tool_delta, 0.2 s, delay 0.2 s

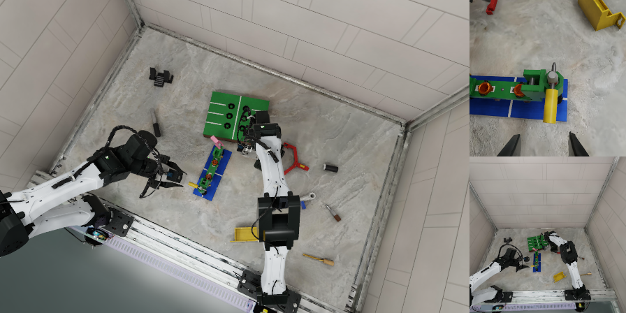R 137 960 225, 29 95 -13, -42 1 -91, 39. L -169 882 162, 73 66 -16, -30 11 -95, 37. Camera 1012, 0 97 26, 100 0 0

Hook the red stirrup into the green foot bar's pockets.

R497496533502500501500 L500500500500500500501
